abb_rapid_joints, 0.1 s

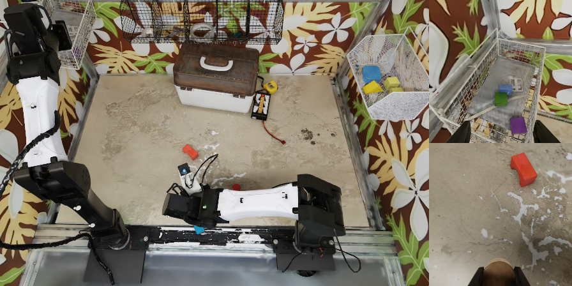R joints 83 98 66 -35 36 51, 137 60 114, 61 25 -75, 42 -91 3, 28. L joints 13 99 120 -37 -10 5, 479 450 460, 87 40 -28, 37 -91 -15, 54. Camera -134 -34 925, 48 3 -87, 2 -100 -2
T_ROB_R: MoveAbsJ [83.1,97.7,65.9,-34.6,36.2,50.7], vmax, fine, tool0;
T_ROB_R: g_MoveTo 28.3;
T_ROB_L: MoveAbsJ [13.2,98.7,119.7,-36.6,-10.4,5.1], vmax, fine, tool0;
T_ROB_L: g_MoveTo 53.7;

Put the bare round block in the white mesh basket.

T_ROB_R: MoveAbsJ [80.1,90.2,66.9,-42.6,39.4,52.2], vmax, fine, tool0;
T_ROB_R: g_MoveTo 0.0;
T_ROB_L: MoveAbsJ [11.3,94.1,114.9,-46.3,-8.9,3.8], vmax, fine, tool0;
T_ROB_L: g_MoveTo 54.4;
